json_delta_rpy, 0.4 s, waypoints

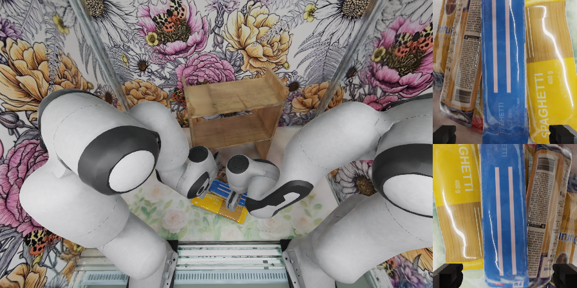R 232 -53 124, 14 -14 -98, 86 -48 19, 77. L 293 73 118, 19 -15 -97, -86 46 -23, 78. Camera -131 58 881, 65 -1 -76, -1 -100 0

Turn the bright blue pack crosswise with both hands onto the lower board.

{"right": {"position": {"x": -1.2, "y": -0.6, "z": -0.2}, "rotation": {"roll": 0.1, "pitch": 0.2, "yaw": 0.1}}, "left": {"position": {"x": 1.8, "y": -0.6, "z": -5.1}, "rotation": {"roll": 0.1, "pitch": 0.0, "yaw": -0.9}}}
